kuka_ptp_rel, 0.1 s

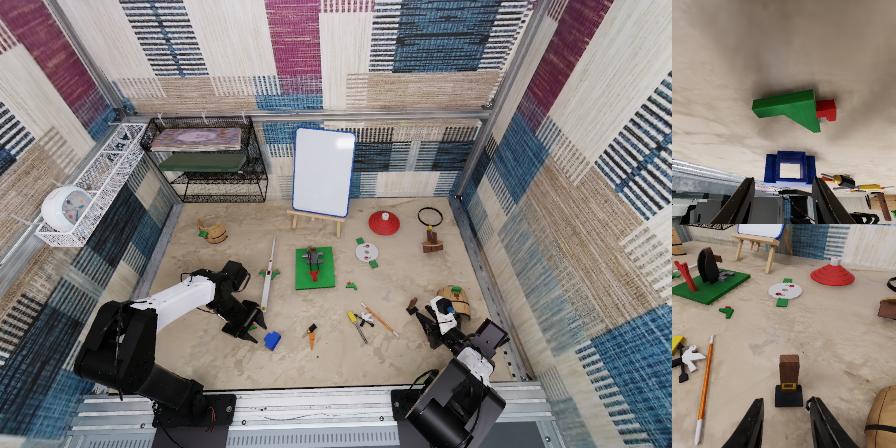R joints -48 60 9 -6 -67 -56, 221 -322 66, 82 46 -35, 49 -87 -1, 30. L joints -17 90 48 -54 29 -77, 184 163 39, -25 -44 -86, 88 -47 -1, 42. Camera -107 -65 902, 62 -1 -78, -2 -100 -1

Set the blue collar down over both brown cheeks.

R: PTP_REL {A1 1.50, A2 0.68, A3 -0.86, A4 3.97, A5 1.02, A6 2.65}
L: PTP_REL {A1 -0.57, A2 0.33, A3 -0.71, A4 1.39, A5 0.03, A6 -0.62}
L: GRIP(41.4)
